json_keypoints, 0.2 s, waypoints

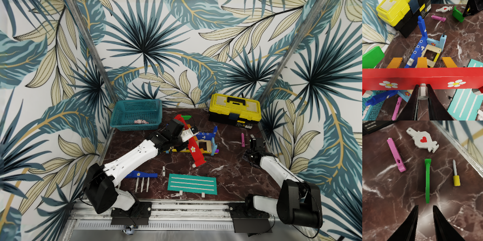R 268 -376 64, 38 -29 -88, -61 -79 0, 31. L 302 27 216, 48 -51 -72, -86 -44 -25, 17. Camera -114 68 893, 63 -1 -78, 0 -100 2
{"right": {"points": [222.5, -341.6, 169.1, 283.8, -356.0, 63.9, 252.8, -396.4, 63.7]}, "left": {"points": [244.7, 88.5, 302.1, 285.9, 18.9, 211.5, 317.6, 35.2, 220.9]}}

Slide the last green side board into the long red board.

{"right": {"points": [221.5, -343.9, 162.8, 282.7, -360.7, 58.0, 252.0, -399.8, 58.1]}, "left": {"points": [246.4, 85.0, 296.4, 287.4, 11.9, 209.9, 305.3, 19.7, 214.1]}}
